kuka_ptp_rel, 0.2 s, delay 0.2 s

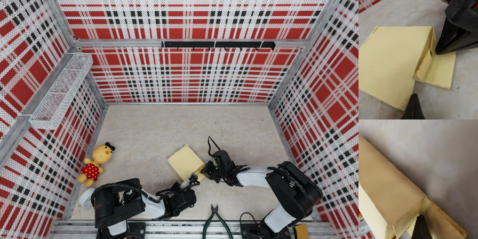R joints 35 97 35 9 -16 68, 268 -62 15, 32 56 -77, -36 -68 -64, 0. L joints -72 97 25 29 -41 -11, 209 26 38, 80 -31 -52, -51 -81 -29, 0. Camera -96 57 911, 62 1 -78, 1 -100 0

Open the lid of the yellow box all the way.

R: PTP_REL {A1 -0.05, A2 -0.03, A3 -0.03, A4 0.02, A5 -0.03, A6 -0.05}
L: PTP_REL {A1 0.34, A2 -2.11, A3 1.39, A4 -3.42, A5 0.44, A6 0.04}
